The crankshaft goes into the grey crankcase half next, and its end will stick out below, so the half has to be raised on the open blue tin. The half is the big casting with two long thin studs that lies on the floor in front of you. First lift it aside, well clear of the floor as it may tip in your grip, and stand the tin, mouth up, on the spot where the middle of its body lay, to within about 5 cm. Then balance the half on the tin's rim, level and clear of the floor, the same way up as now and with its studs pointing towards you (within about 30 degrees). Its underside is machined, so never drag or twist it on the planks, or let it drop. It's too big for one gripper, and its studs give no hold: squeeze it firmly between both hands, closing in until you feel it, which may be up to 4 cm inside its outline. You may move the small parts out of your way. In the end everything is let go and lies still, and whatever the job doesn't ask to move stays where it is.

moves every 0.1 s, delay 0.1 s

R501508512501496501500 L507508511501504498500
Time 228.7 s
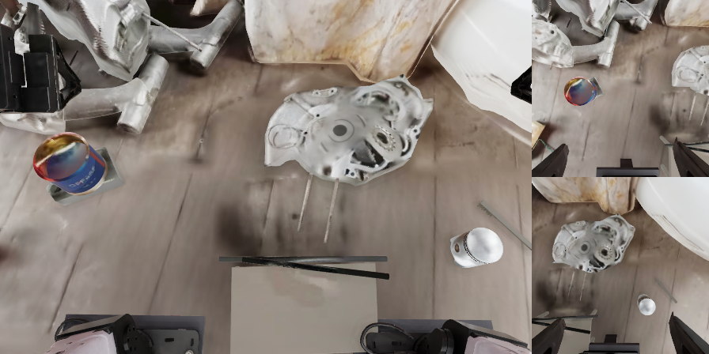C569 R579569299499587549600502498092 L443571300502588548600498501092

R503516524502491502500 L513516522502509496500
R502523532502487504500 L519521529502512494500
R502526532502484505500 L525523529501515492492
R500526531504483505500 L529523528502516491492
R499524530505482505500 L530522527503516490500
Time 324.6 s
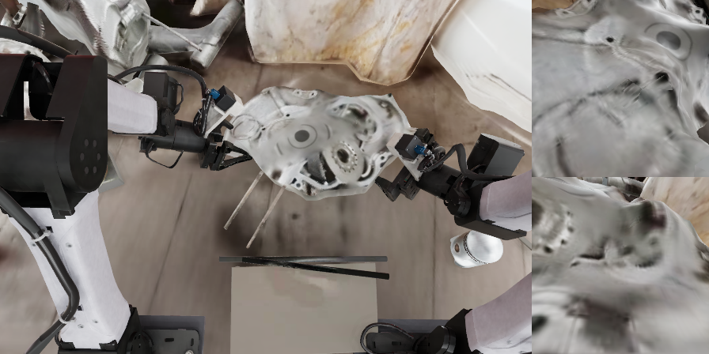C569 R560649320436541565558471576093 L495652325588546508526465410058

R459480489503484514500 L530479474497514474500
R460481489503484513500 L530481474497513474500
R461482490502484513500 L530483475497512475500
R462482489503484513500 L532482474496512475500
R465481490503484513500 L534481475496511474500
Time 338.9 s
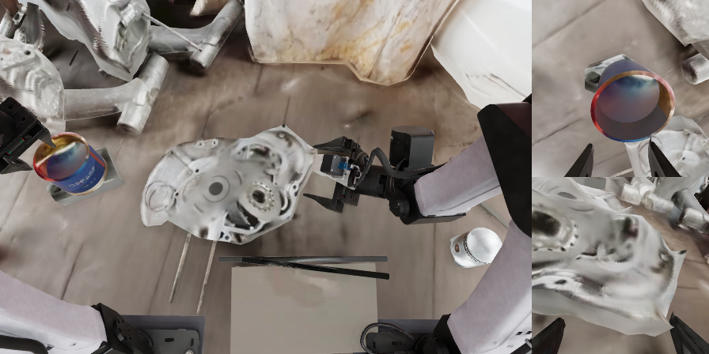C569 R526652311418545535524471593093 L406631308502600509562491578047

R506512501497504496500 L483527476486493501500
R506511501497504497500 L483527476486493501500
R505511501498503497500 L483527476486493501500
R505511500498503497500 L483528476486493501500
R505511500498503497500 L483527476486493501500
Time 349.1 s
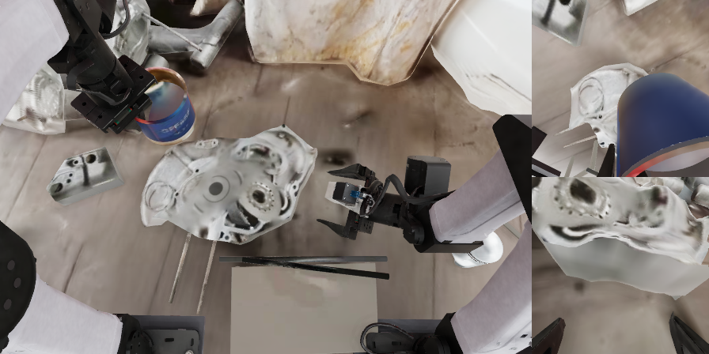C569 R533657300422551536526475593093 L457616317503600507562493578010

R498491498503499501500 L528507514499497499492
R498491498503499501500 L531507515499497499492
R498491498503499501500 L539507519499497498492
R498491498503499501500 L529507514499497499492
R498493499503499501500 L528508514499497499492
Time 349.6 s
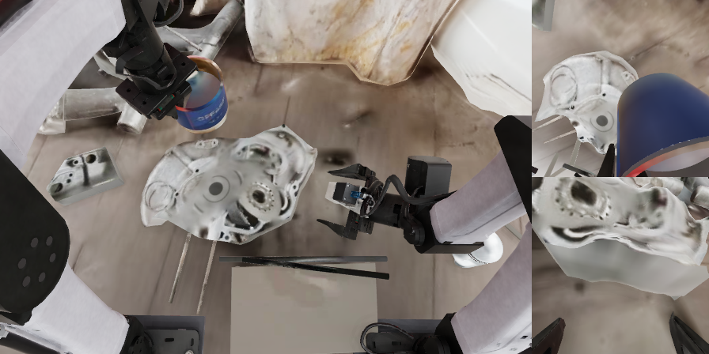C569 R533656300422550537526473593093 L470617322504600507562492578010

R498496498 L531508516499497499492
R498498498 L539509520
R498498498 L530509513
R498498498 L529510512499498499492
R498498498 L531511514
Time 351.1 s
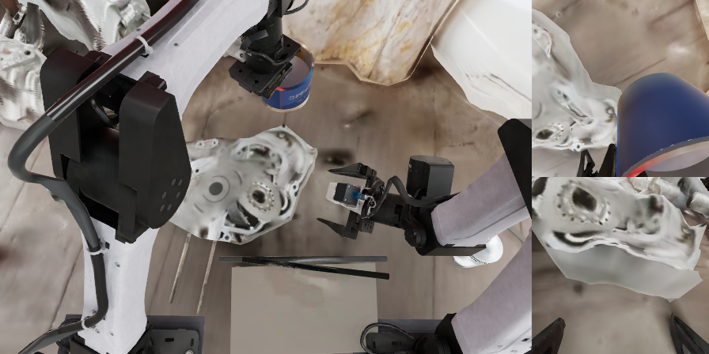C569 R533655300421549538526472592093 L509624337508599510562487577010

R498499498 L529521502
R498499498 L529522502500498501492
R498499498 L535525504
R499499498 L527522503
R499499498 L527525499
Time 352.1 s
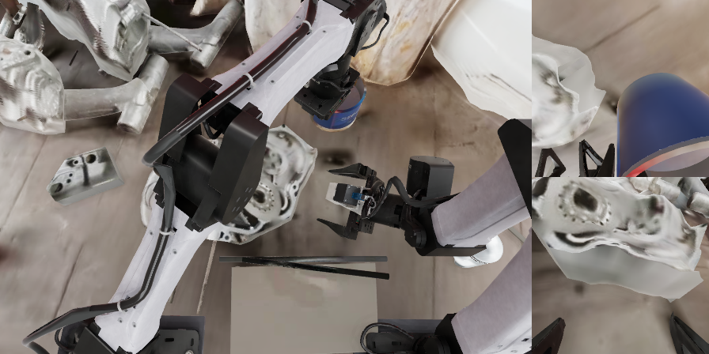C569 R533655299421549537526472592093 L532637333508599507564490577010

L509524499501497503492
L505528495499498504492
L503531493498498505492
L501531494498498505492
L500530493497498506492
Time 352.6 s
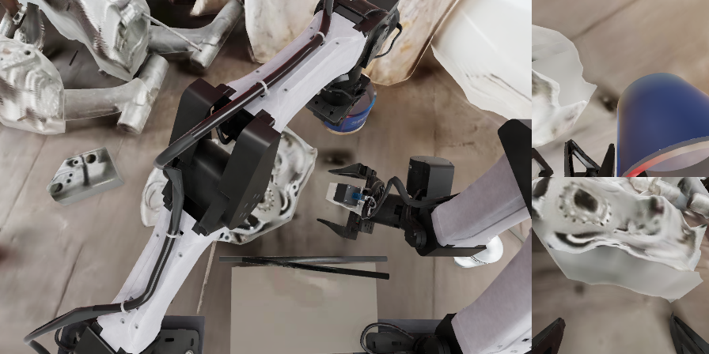C569 R533655299421549537526472592093 L537640332510599509562487577010

L499529494498499505492
L500528495498499505492
L500526495498499505492
L499523496498499505492
L498521497499499505492
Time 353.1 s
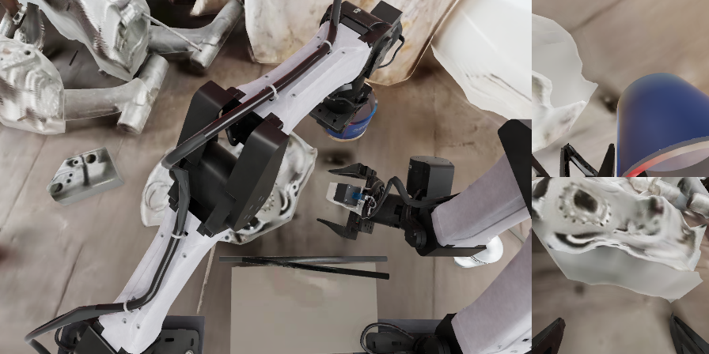C569 R533655299421549537526472592093 L538643331509599507562489577010

L497517499500499504492
L497515500500499504492
L496515500500499504492
L496515499500499504492
L496515499500499504492
L496515499500499504492
L496515499499499504492
L496515499499499504492
L496514499499499504492
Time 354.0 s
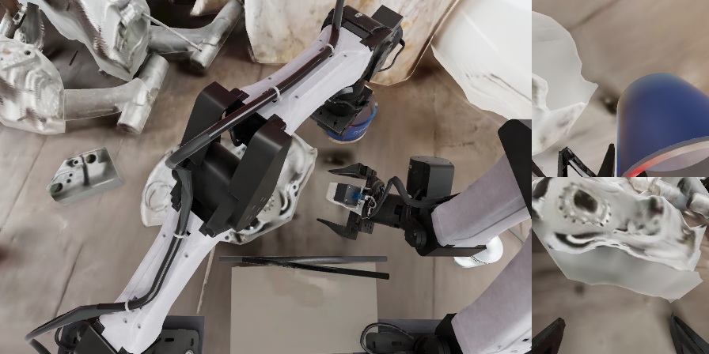C569 R533655299421549537526472592093 L538644331508599507562489577010

L496514499499499504492
L497513499499499504492
L497512499499499503492
L497512499500499503492
L498510499500499503492
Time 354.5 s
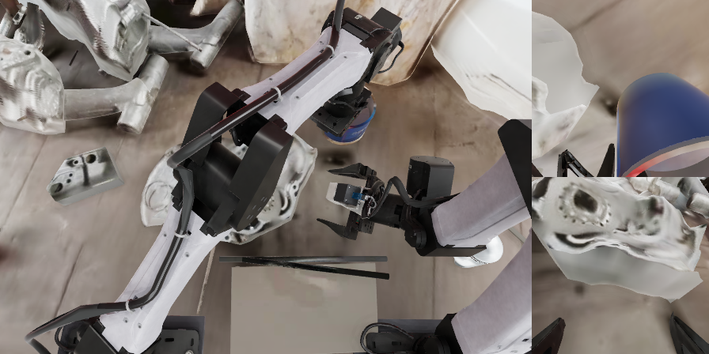C569 R533655299421549537526472592093 L538645331508599507562490578010

L497510499499500503492
L497509499499500503492
L498509499
L498509499
L498509499
L498509499
L498509499
L498509499
L498509499
L498519498499500503492
L497528497498500504492
L496534495497500505492
L495535494496500506492
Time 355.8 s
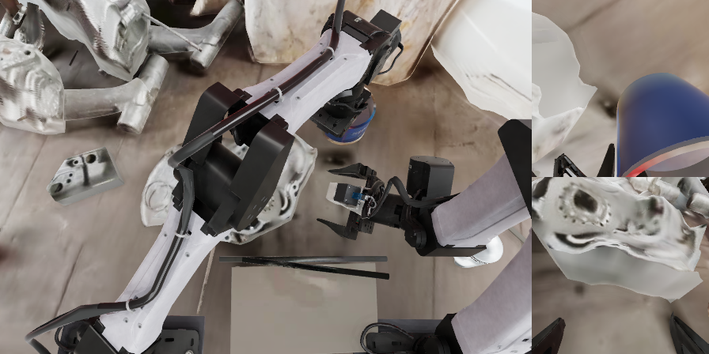C569 R533655299421549537526472592092 L538648331508599507562489578010

L495533494496500506492
L496529496496500505492
L497523498497500505492
L498519500498500504492
L500511502
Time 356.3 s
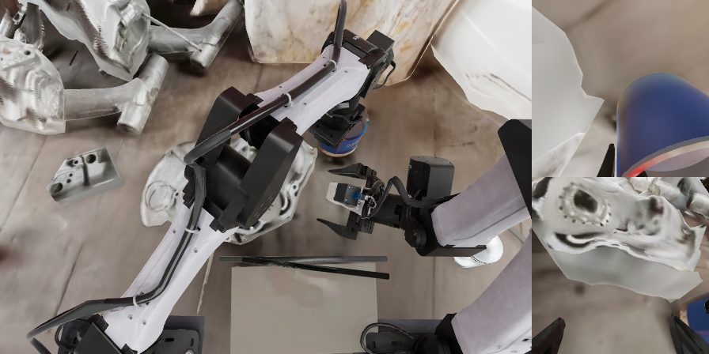C569 R533655299421549537526472592092 L537657329503600502562496578010

L500510502
L499513501499500503492
L499515500499500503492
L499514501499500503492
L498514499499500503492
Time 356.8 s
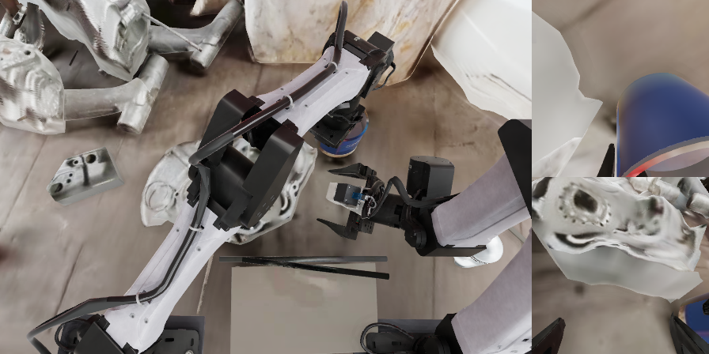C569 R533655299421549537526472592092 L538657330503600502562496578010

L498514500499500503492
L497514499499499503492
L497514499499500503492
L497514498499500503492
L496515498498500503492
L496514498498500504492
L497514498499500503492
L498514499
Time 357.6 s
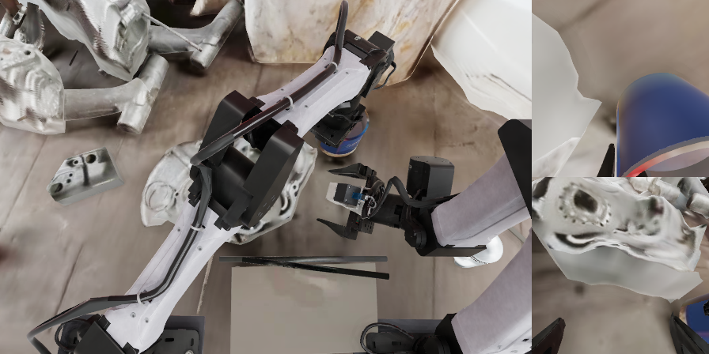C569 R533655299421549537526472592092 L538657330503600502562496578010

L496514498499500503492
L496515498498500503492
L496515498498500503492
L496514498499500503492
L496514498499500503492
L496515498498500503492
L496515498498500503492
L496514498499500503492
L496514498499500503492
L496515498498500503492
L496515498498500503492
L496514498499500503492
L496514498499500503492
L496514498498500503492
L496515498498500503492
L498510499499500503528
L500506500500500503528
L500493501502500501527
L496484496502499501510
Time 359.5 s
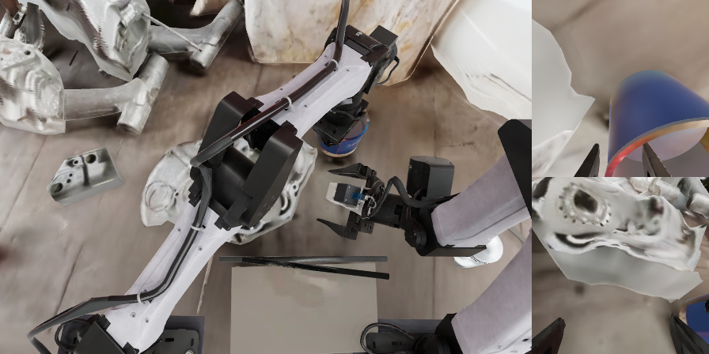C569 R533655299421549537526472592092 L540654332505600505562493578040

L495473495503499500505
L496470497503499500500
L491465499505504498500
L483467499506508498500
L476465498506511498500
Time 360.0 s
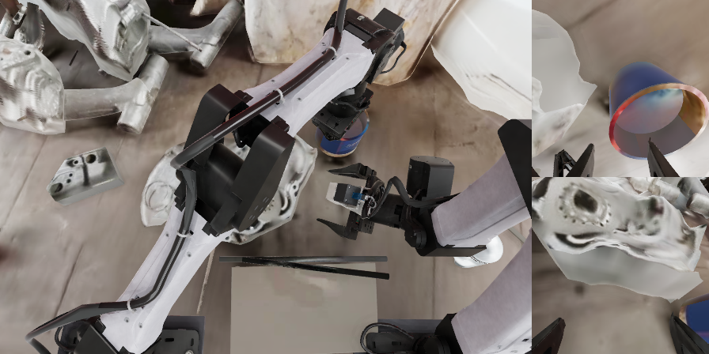C569 R533655299421549537526472592092 L538643330509599509563487576045

L480475499505509499500
L472480501504511501507
L463487499503514502507
L459488498503516503500
L456486498504518503500
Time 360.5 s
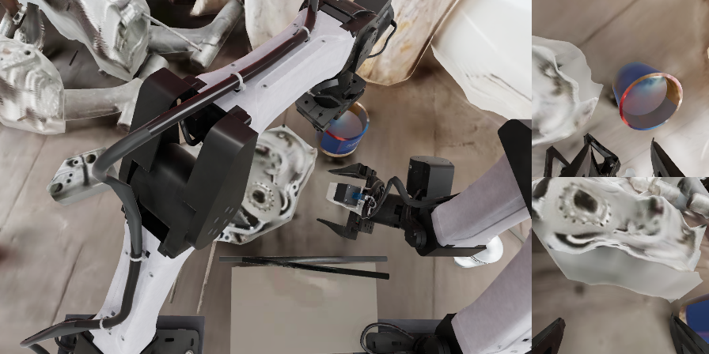C569 R533655299421549537526472592092 L529632330513598516573480566051

L456486496504521502500
L459491494503521503500
L457497493502521503500
L456501491501522503500
L458504490500521503500
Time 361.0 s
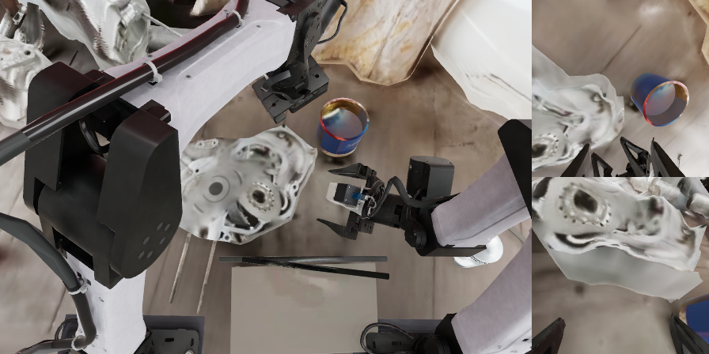C569 R533655299421549537526472592092 L513625329515597519585478547051

L458505489500522503500
L458506487500523502500
L461508486500522502500
L461509485500523501500
L461511483499524501500
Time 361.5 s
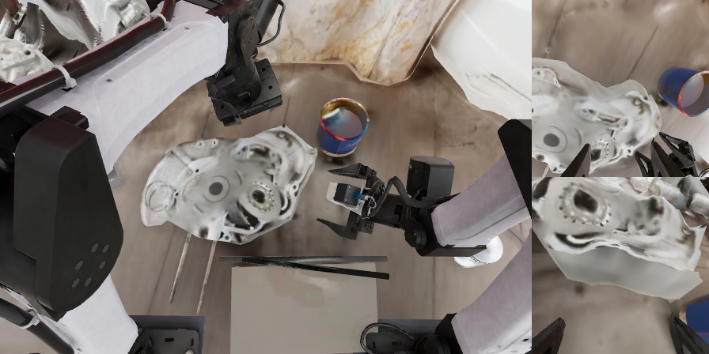C569 R533655299421549537526472592092 L497625325517597518594479526051

L464512483499522500500
R497501504499500501500 L465513482499523499500
R494502508 L465515479499524498500
R493503510498500502500 L468515480499522498500
R492505513496501502500 L469516479500523496505
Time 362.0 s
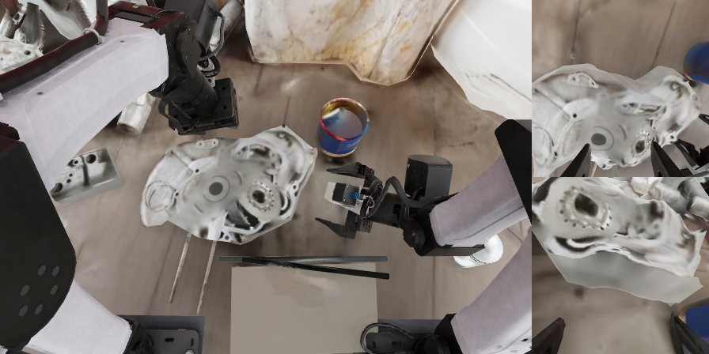C569 R531654301420547537525470592092 L481628319520597513598479504051

R492508513495502502500 L469517477500525495505
R493508512495502501500 L473515477500522495500
R493510513494502501500 L475516476501523493500
R493511515494503501500 L475517473502525491500
R495512512494503500500 L480515477501521491500
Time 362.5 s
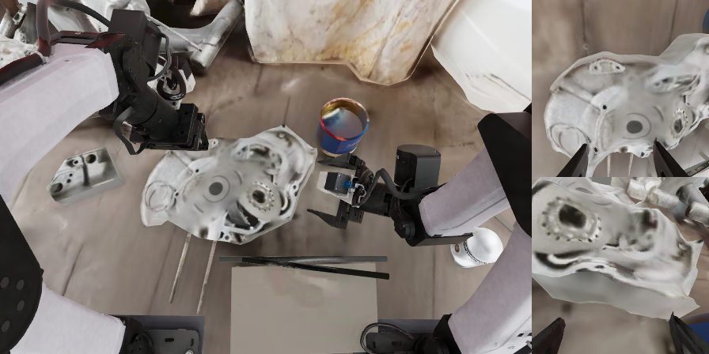C569 R527654305418546535525473593092 L468633312528596509595474481055

R494512513494503500500 L481516475504522489500
R492511516495503500500 L481517472505524486500
R490512518494503501500 L479519468507524483500
R490513518494503501500 L482518469510524481500
R495512514495503500500 L488517471514523480500
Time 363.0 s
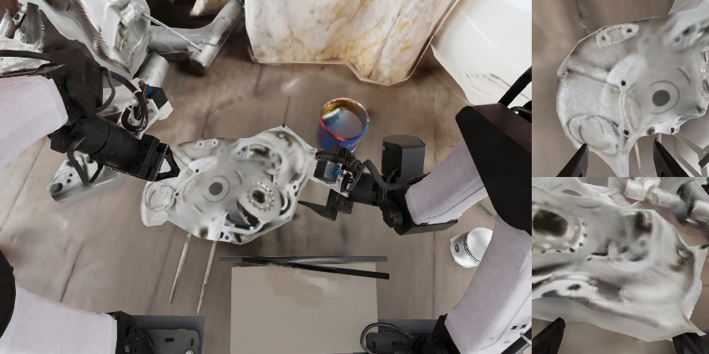C569 R523656310418545534526477594092 L456638302542591507584464460055

R499510509496503499500 L491516474516522479500
R501509505497503499500 L494515477518519478500
R502509504497503499500 L497516478519516477500
R502509504497502499500 L499517480521513477500
R502510503497502499500 L500516483523510478500
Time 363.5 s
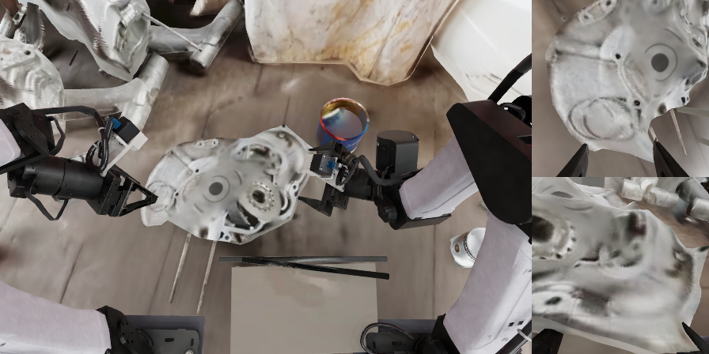C569 R522656311418545534527479594092 L449644294562577515567459438055

R502509503497502499500 L501516487524506479500
R502510503497502499500 L502516489525504479500
R502510503497502499500 L506510493519502484500
R502509503497502499500 L509510495515501486500
R502509503497502499500 L510510496512500488500
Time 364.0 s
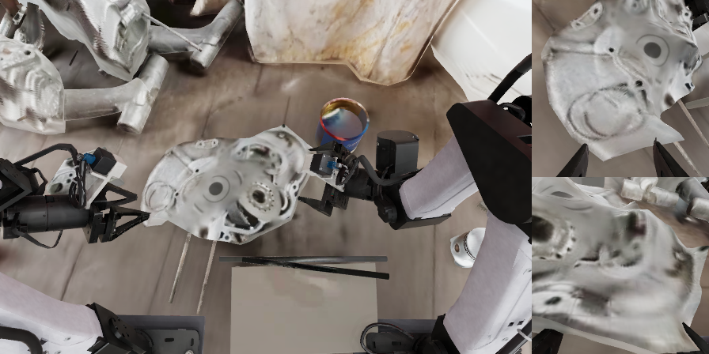C569 R522656311418545534527479594092 L447649292574561529557466425055

R502509503498502499500 L509513493508498488500
R502509503498502499500 L509511492506498489500
R502509503497502499500 L509509493505498489500
R502510503497502499500 L509509494505497489500
R502510503497502499500 L508510494505497490500
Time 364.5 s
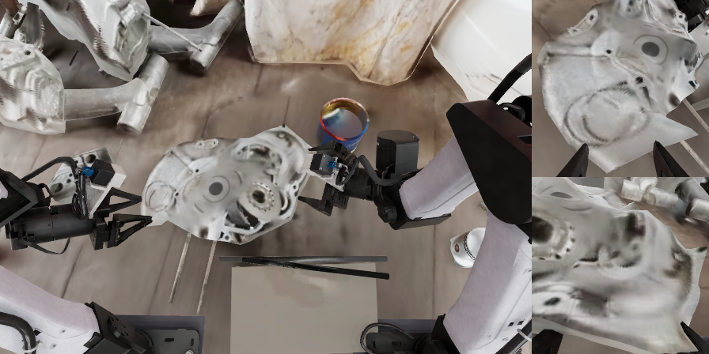C569 R522656311418545534527478594092 L447654291578553533554468422055

R502510503497502498500 L507509494505497490500
R502510503497502499500 L508507494503497491500
R502510503497502499500 L507504495502497493500
R502510503497502499500 L507501496501497494500
R502509503497502499500 L507501495500497493500
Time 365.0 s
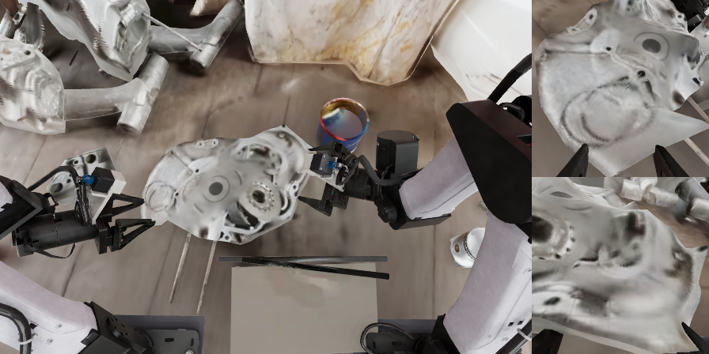C569 R522656311418545534527479594092 L447656291579549535554470421055

R502509503497502499500 L507501495500497493500
R502507503 L507501495500497493500
R502506503 L507501494500497493500
R502506503 L507501494499497493500
R502505502 L507501494499497493500
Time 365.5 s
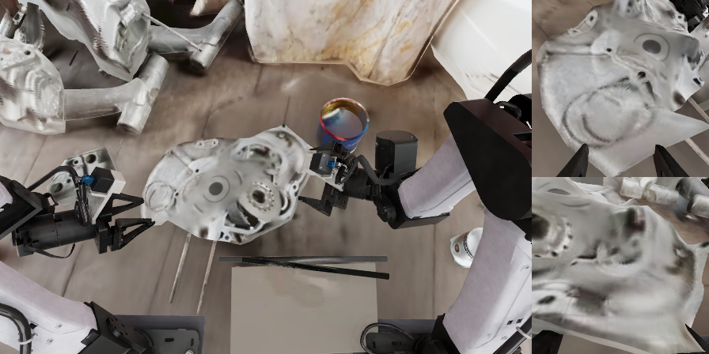C569 R522657311418546534528480594092 L447656291579549536554471421055

R501505501 L508501494499497493500
R501505501 L508501494499497493500
R501505501 L508501494499497493500
R501504501 L508501494499497493500
R501504501 L508501494499497493500
R501503501 L506501495499498495500
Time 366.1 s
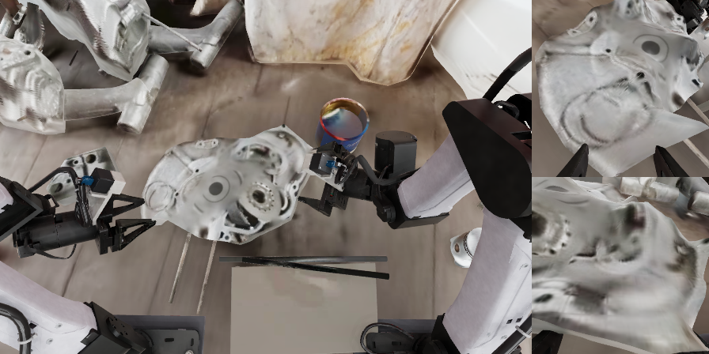C569 R522658311418546534528480594092 L448656290580547537554468422055

R501502501 L503501497500499497500
R501502501
hold
hold
hold
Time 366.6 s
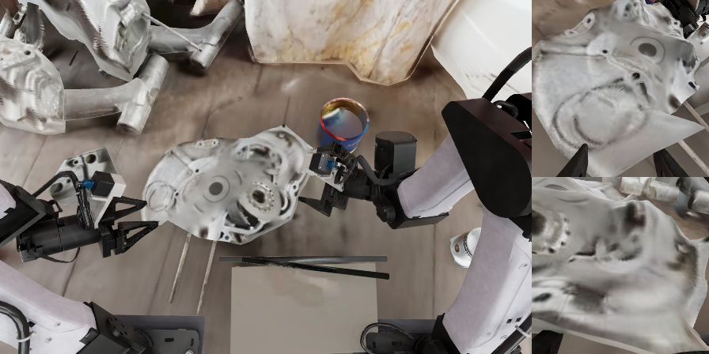C569 R522658311418547534528481594092 L449656290581545537554468422055

hold
hold
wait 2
R498505500 L503507501
R496509500 L504513503
R495511499 L505516504
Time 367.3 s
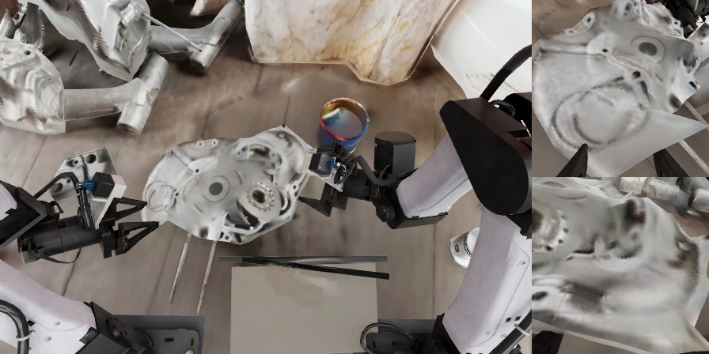C569 R522660312419547535529481594092 L449658290581545538554469422055

R495509499500501499500 L506513503
R495507500 L508510503
R495506501 L509508503
R495506500 L509507504
R496504501 L509505503497501498500
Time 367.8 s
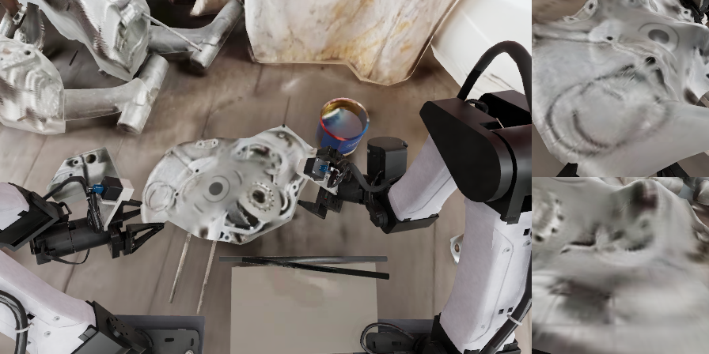C569 R520663312419548535529480594092 L450663291580545539555470422055

R496503501 L509504504497501498500
R495502501 L509503505
R496501500 L507502505
R497500500 L506501502
L504500501
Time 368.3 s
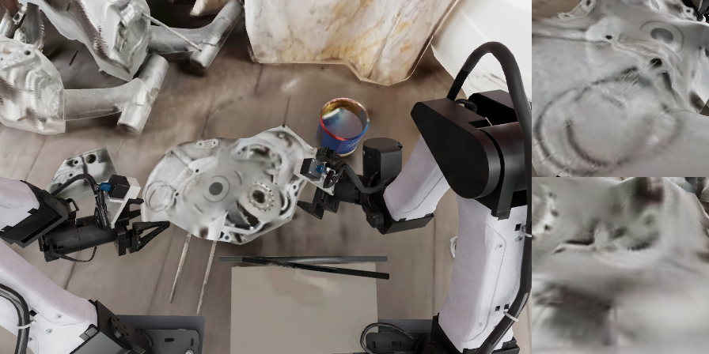C569 R520665312420548535530481594092 L452664292581544538554468422055

R498499500 L504500502
R498499499 L503500502
R498499499 L503500502
L503500502
L503501502
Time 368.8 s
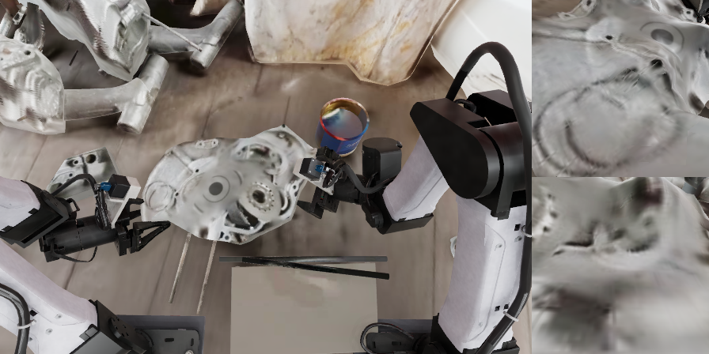C569 R519664312420548535530480593092 L452664292581544538554467422055

L503501502
L502500501
L502500501
L502500501
L502500501
L502500501
L502500501
